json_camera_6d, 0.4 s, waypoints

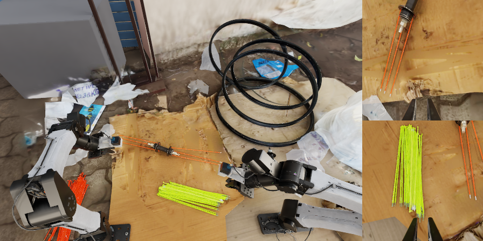R 183 241 691, -55 39 73, 27 -75 60, 15. L -308 131 804, 44 36 83, 6 90 -42, 16. Camera 838, -3 -64 -77
{"right": {"position": [0.183, 0.241, 0.691], "rotation": [-0.787, -0.534, -0.309, 0.271, -0.749, 0.605], "gripper": 0.015}, "left": {"position": [-0.308, 0.131, 0.804], "rotation": [0.898, -0.235, -0.373, 0.062, 0.905, -0.422], "gripper": 0.016}}

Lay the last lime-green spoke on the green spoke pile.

{"right": {"position": [0.184, 0.242, 0.689], "rotation": [-0.795, -0.524, -0.304, 0.259, -0.747, 0.612], "gripper": 0.016}, "left": {"position": [-0.308, 0.131, 0.804], "rotation": [0.898, -0.235, -0.372, 0.063, 0.905, -0.421], "gripper": 0.016}}
